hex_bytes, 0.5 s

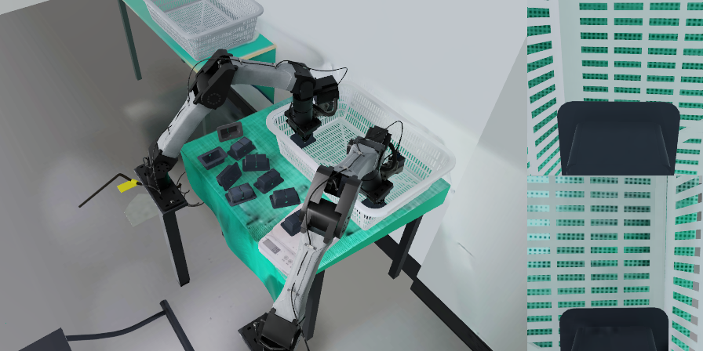R 316 1057 865, 34 93 14, 60 -9 -80, 34. L 121 1045 1107, 6 98 17, 60 10 -80, 34. Camera 1124, 0 74 67, 100 0 0

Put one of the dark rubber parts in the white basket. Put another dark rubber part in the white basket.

79F80E8D87FD8007FFAE37E17F78E97F47FF7F8AFC
